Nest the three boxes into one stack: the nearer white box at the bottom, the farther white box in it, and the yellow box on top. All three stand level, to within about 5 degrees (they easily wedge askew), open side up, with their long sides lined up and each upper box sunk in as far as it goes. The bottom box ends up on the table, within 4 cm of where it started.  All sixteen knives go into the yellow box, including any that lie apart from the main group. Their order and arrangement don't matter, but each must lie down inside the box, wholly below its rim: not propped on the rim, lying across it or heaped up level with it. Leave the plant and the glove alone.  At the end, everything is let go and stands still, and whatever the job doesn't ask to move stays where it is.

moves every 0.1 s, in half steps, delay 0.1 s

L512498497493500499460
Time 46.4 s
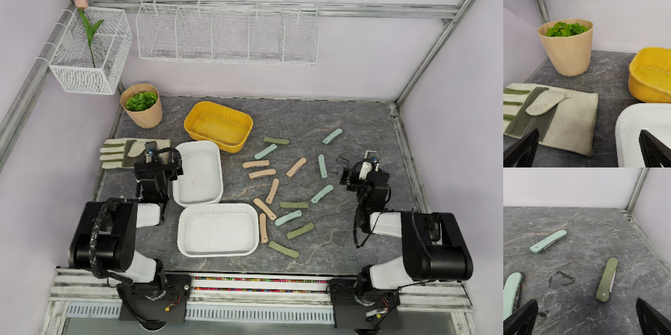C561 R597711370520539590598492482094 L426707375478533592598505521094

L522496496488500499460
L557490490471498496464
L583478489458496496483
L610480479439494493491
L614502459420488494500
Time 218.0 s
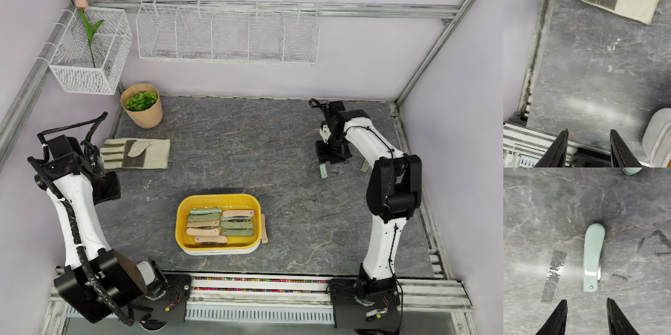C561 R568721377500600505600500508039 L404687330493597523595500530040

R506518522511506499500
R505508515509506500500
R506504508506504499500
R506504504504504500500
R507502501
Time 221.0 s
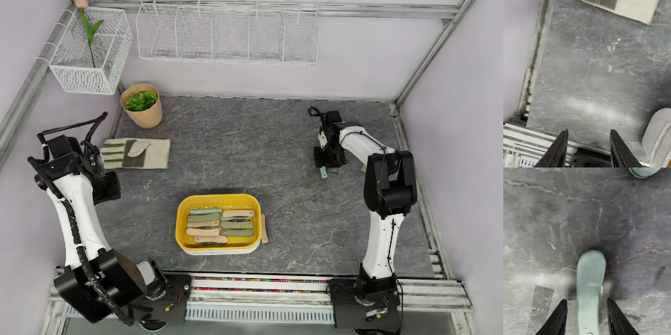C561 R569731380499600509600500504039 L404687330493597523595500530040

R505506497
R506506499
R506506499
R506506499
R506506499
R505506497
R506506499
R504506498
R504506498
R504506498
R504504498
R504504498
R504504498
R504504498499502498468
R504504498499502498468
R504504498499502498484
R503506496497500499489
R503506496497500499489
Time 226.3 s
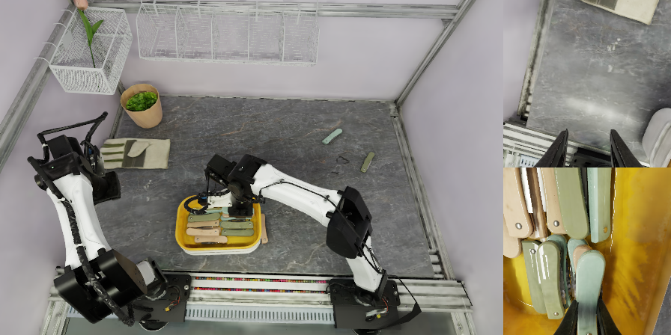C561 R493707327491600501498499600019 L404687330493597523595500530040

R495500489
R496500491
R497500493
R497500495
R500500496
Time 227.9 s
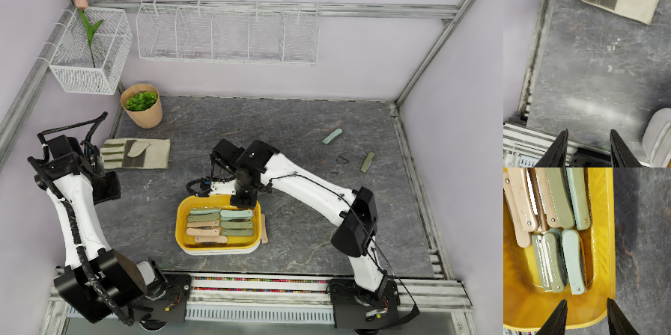C561 R500693335486599504520499598039 L404687330493597523595500530040

R643472623509610505500
R633482621512612506500
R625490624515612508500
R623492628520612510500
R621498629526612512500
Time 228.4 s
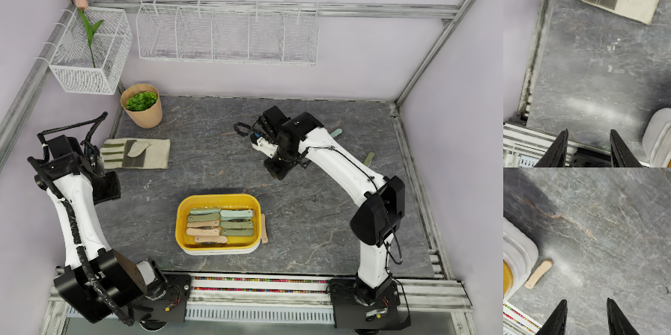C561 R527695358493599511577498563039 L404687330493597523595500530040

R620504631528614513500
R619510634528614513500
R621514637530614512500
R622528639527614509500
R623536638524616509500
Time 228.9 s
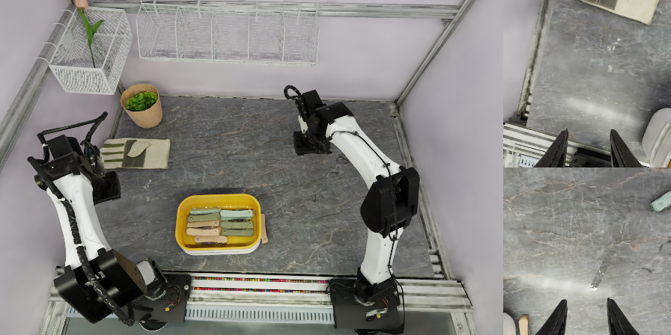C561 R550701380500597523600500500039 L404687330493597523595500530040

R623532643527616509500
R626522644528616509500
R621530633525606506500
R614544619519594502500
R589558580506568499500
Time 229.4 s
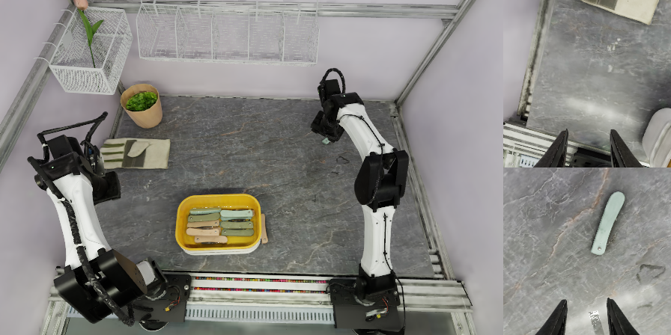C561 R571713406511595529580509440039 L404687330493597523595500530040

R568564550497548495500
R549544523495530494500
R539524512497520493500
R531502505500514491500
R528488507503510492500
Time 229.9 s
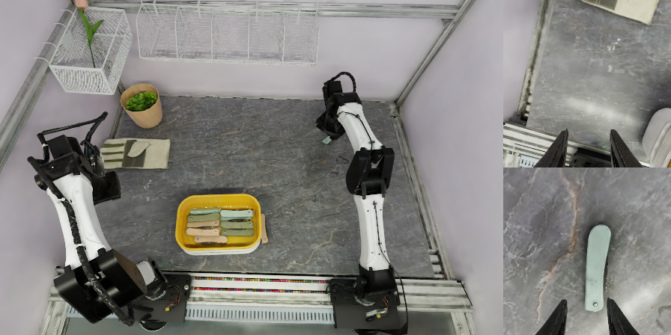C561 R577725412515596522568506427039 L404687330493597523595500530040

R528484507505510491500
R528486509505510491500
R528490507505508491500
R526490508505508491500
R526490508505508491500
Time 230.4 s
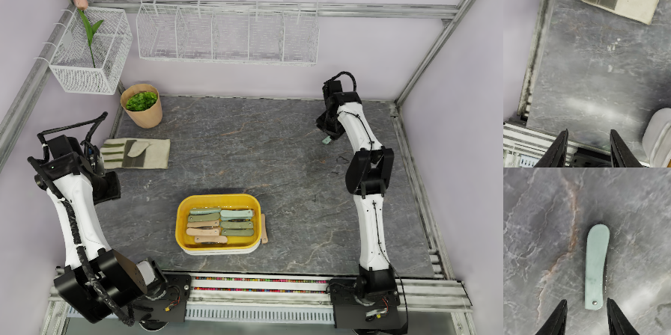C561 R577725411515596522568506427039 L404687330493597523595500530040

R527490505505508491500
R528490507505508491500
R527490505505508491500
R527490505505508491500
R527488505505508491500
R528486507505508491500
R528486509505508491500
R527484509505508491500
R533490513507510492500
R540500514506510490500
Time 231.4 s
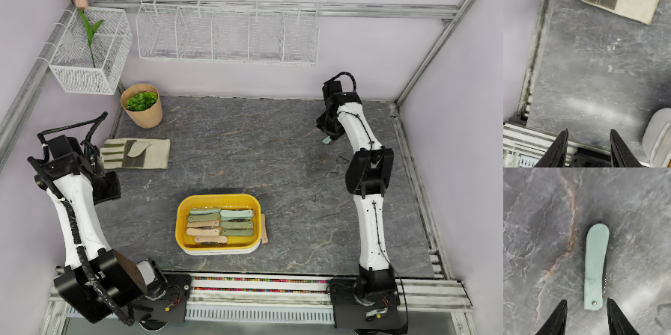C561 R577725412515596522568507427039 L404687330493597523595500530040

R544516514505510491500
R548528517505510491500
R546536518505510491500
R542540518503508492500
R536530516503508492500
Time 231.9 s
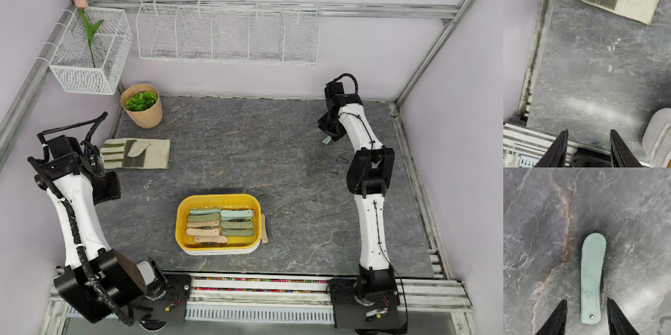C561 R580729413515596522567506426039 L404687330493597523595500530040

R532518516505506491500
R529504515506506493500
R529494515507506492500
R529494515507506492500
R529494515507506492500
R529494515507506492500
R529494515507506492500
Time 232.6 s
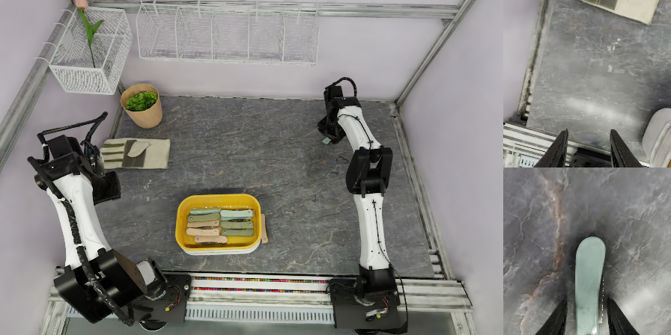C561 R580732413515596521567506426039 L404687330493597523595500530040

R528496511506506493500
R520498506502504495500
R509500500
hold
hold
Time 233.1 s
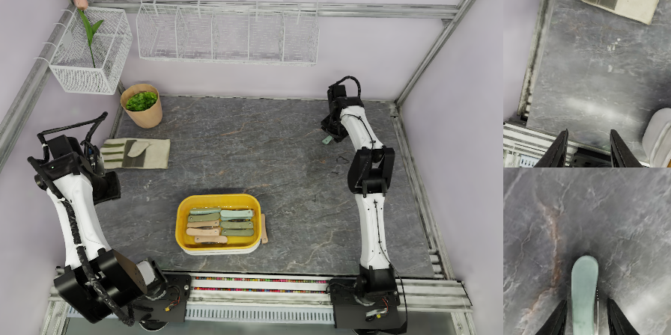C561 R584732415518596523565506424039 L404687330493597523595500530040

hold
R499502498499500498468
R499502498499500498468
R498488496501500497484
R496474495504500498485
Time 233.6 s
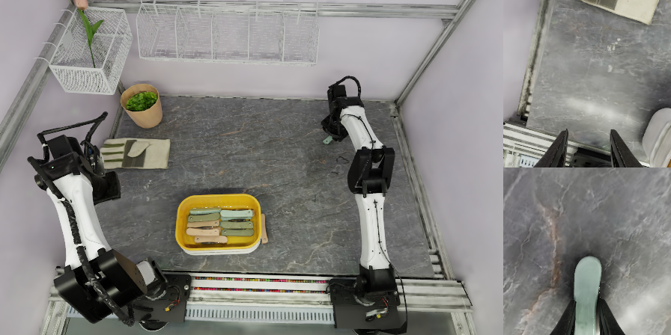C561 R584732415519595523565506424023 L404687330493597523595500530040

R475442476506490499485
R458410458508480498485
R419390428510456498490
R383372421515434499490
R359370417519420502490
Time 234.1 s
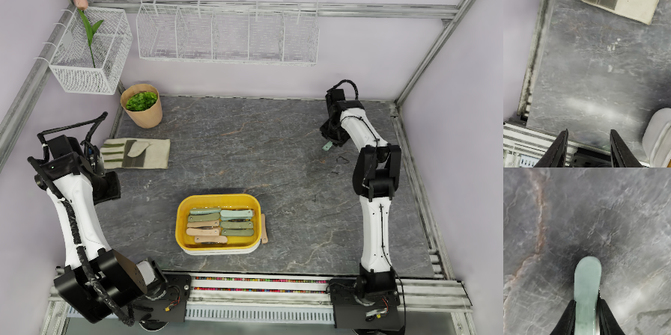C561 R578726401518596521575500434023 L404687330493597523595500530040

R349378421520412504490
R351396416515412504490
R355410405509412505490
R356416398506410504490
R358414393504410505490
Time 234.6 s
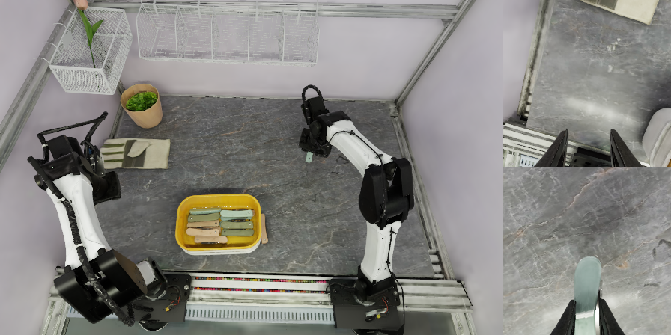C561 R550710383504595531599502483023 L404687330493597523595500530040

R361412385504410505490
R364414377502410504490
R367420370499412503490
R368424368498412501490
R368430368498412501490
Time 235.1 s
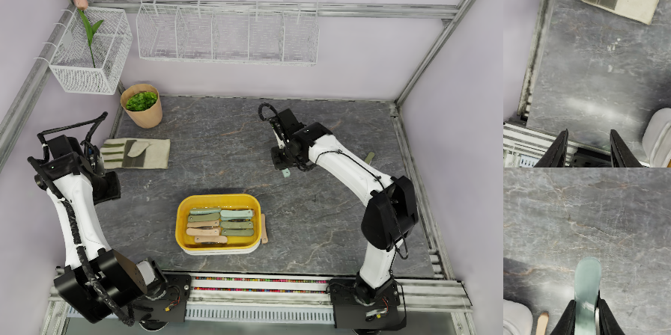C561 R522700362488595528592500539023 L404687330493597523595500530040

R365426369500412504490
R364438368501412506490
R366454367500412504490
R367476364497412504490
R366490367496412500490
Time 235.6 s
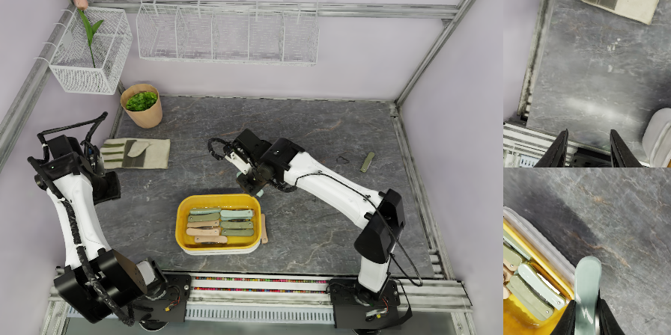C561 R495691338474594520558498582023 L404687330493597523595500530040

R368498366496412500490
R368494366496412500490
R386520377496422500490
R406546390493430499490
R450572422491452495490
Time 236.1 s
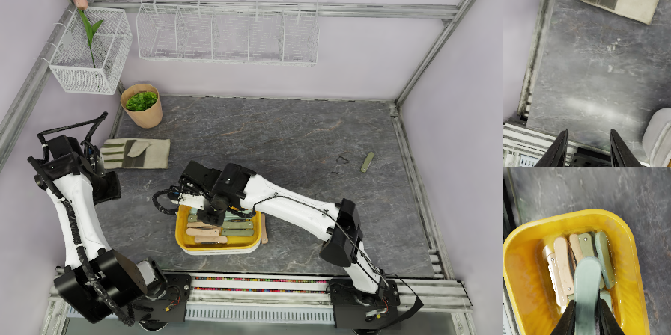C561 R469696316470595506510497599023 L404687330493597523595500530040

R471576452493470499490
R483550473493484503490
R484530481494490507490
R478504482494492512490
R482496480494492510490
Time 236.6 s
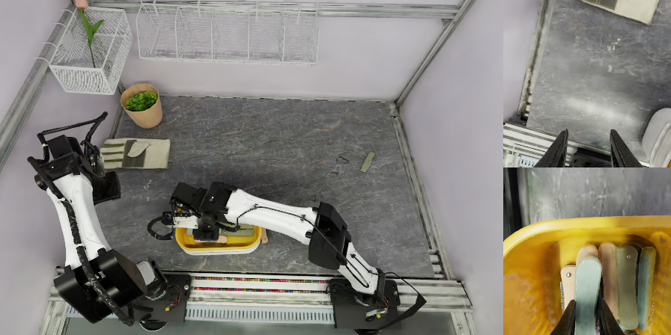C561 R467709312475597502499497600023 L404687330493597523595500530040

R486492480493494508490
R488490479493494508490
R490492478492494506490
R491492477492494506490
R493492477492494506490
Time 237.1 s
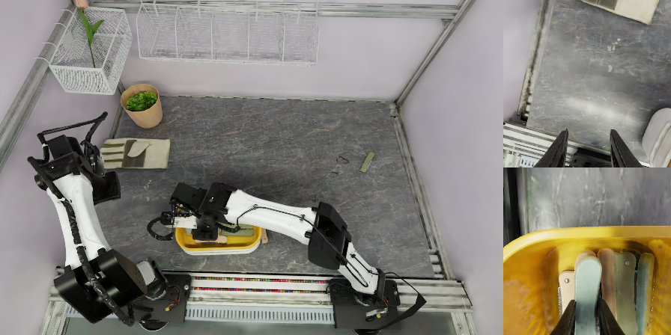C561 R466709312473596503499497600023 L404687330493597523595500530040

R494492478492494506490
R494492478491494504490
R492488479492494506490
R492486479492496506490
R492486479494496505490
R492488479494496505490
R492472479492496506517
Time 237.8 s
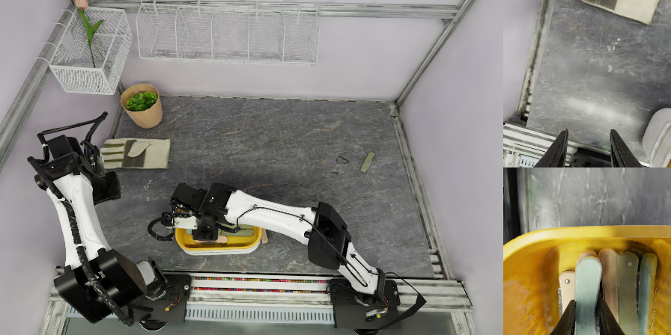C561 R466709312473596502498497600023 L404687330493597523595500530040

R492458479492496506517
R511422490491504504514
R530392499491512504500
R585404524487532502500
R634424545487552500500
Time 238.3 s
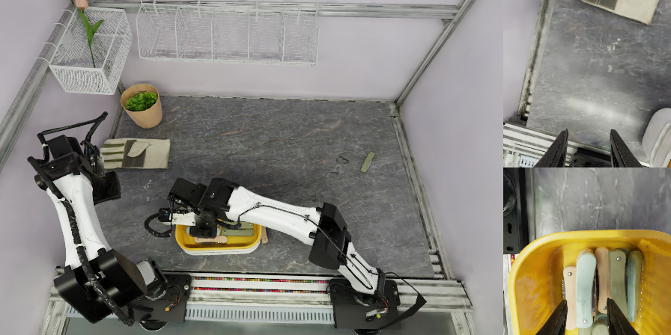C561 R467701313472596503502498600039 L404687330493597523595500530040

R670438563487568500500
R669442572489574505500
R656454572493574508500
R649468571493574508500
R646476570494572507500
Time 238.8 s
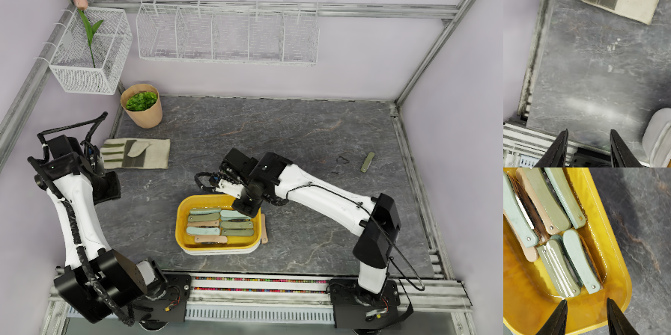C561 R503696329480598507547503588039 L404687330493597523595500530040

R647478572494572507500
R646484570496572506500
R648490569496572506500
R647500567495570504500
R645506568497570504500
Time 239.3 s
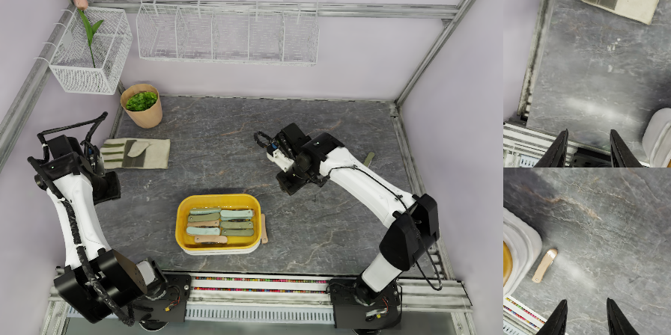C561 R536698346487599511583504555039 L404687330493597523595500530040

R644508569497570504500
R644510569499570503500
R642514570496568502500
R643524572496568500500
R641524577496568500500
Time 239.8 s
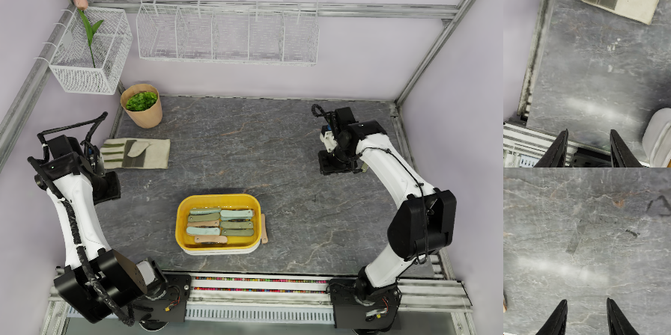C561 R569703361496599512600503509039 L404687330493597523595500530040

R641516583498570501500
R641510586500570500500
R641512583500570500500
R627532570497564499500
R611550556494558501500
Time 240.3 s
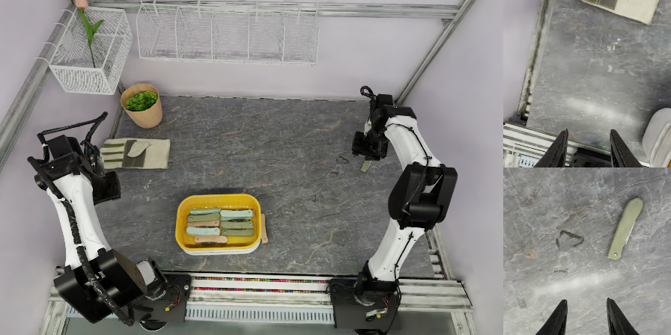C561 R601710380504599512593501464039 L404687330493597523595500530040

R572564535494540501500
R539568521495526503500
R514550511499514503500
R501532511504508503500
R496516506505506502500
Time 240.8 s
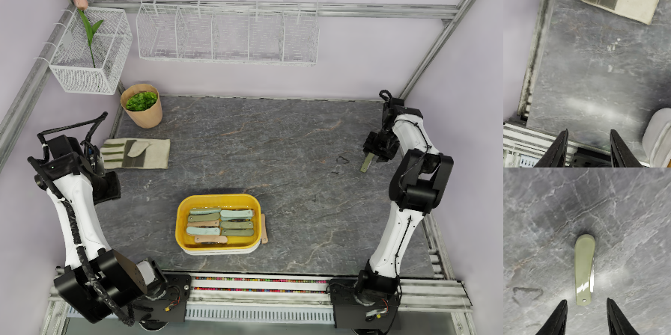C561 R612723385506600507586498448039 L404687330493597523595500530040

R495508503
R494502501
R494498501
R493498499
R492498497
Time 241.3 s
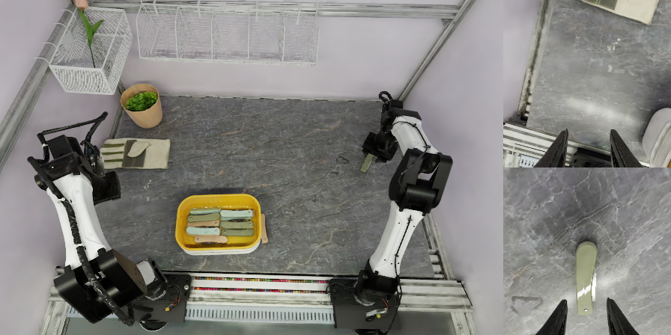C561 R612724385507599508585498447039 L404687330493597523595500530040

R494498496
R493498494
R494498496
R494498496
R494498496
R494498496
R494498496
R494506496
R495516498
R496528500
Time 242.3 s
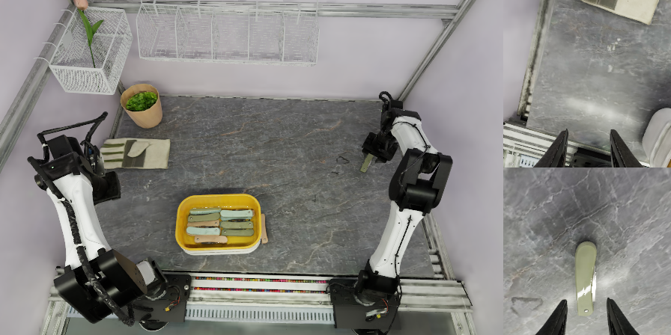C561 R612725385506600507585498447039 L404687330493597523595500530040

R495538504
R495542504
R495542504
R495530503
R495520504
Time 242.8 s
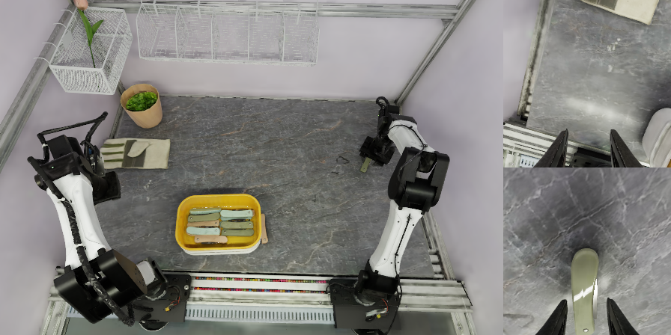C561 R612731385506600507584498446039 L404687330493597523595500530040

R494510505
R495508503
R493508499
R493508499
R493508499
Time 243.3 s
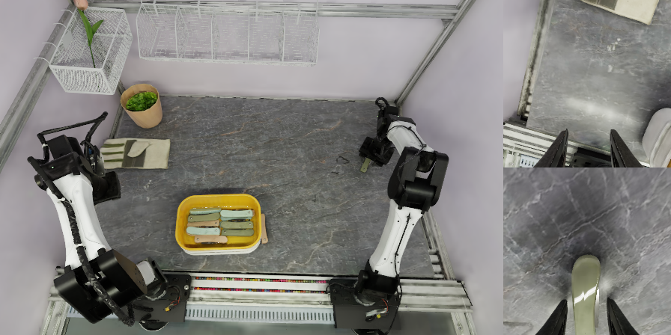C561 R612732386507599508584499446039 L404687330493597523595500530040

R492508497
R492508497
R492506497
R492506497
R492506497
R492506497
R492506497
R492506497
R492506497
R495504498
R496502500
R496500500
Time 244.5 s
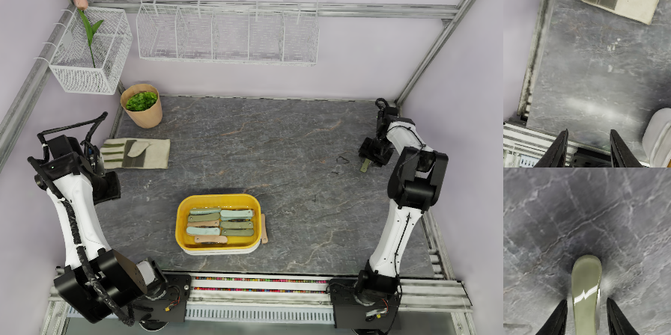C561 R612733385506600507584499446039 L404687330493597523595500530040

hold
R496500502501500502468
R496500502501500502468
R496500502500500500484
R498500501498500501485
R498500501500500500485
R496484500
R496470500
R475436485500488500490
R453400471500476500490
